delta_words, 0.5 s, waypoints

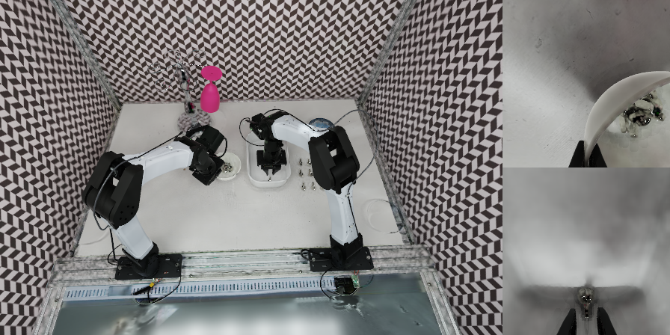R 80 840 505, 1 99 -11, 100 0 5, 19. L -123 823 477, 18 96 21, 60 -27 75, 6. Camera 891, 1 85 53, 100 -1 0

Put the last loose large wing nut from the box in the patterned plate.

R left 1 down 23 near 6 tipaway 0 open 1 L right 0 close 6
